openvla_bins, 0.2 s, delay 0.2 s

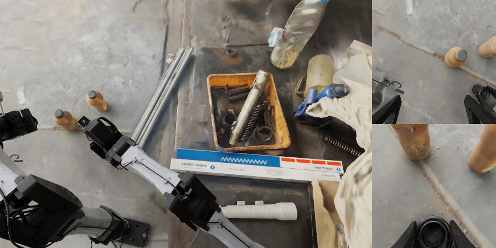R -310 53 839, -54 -9 83, 61 -72 32, 44. L -491 9 671, -18 -3 98, 92 -36 15, 85. Camera 820, 0 -42 -91

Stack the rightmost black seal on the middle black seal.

128 128 129 128 128 127 78 128 128 128 128 128 128 228
